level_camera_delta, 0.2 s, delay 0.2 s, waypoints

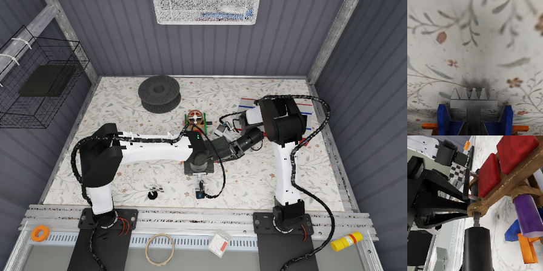R 51 761 404, -83 24 -50, -5 87 50, 12. L -26 766 368, -1 97 25, -100 0 -7, 11. Camera 818, -1 83 56, 100 1 0

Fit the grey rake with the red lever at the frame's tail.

R501499500500500501497 L500500500501500500489
